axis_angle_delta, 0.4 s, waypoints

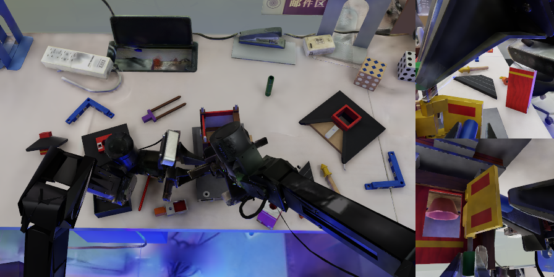R 379 -12 133, 63 30 -71, -43 90 0, 10. L 354 10 89, -10 -99 2, -99 10 0, 21. Camera 0 -2 862, 48 1 -88, -1 -100 -1

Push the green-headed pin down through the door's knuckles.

right position: 0.0 0.1 -1.1; rotation: -0.71 -0.01 0.71 0.7; gripper: 0.7
left position: 0.0 0.0 0.0; gripper: 2.0
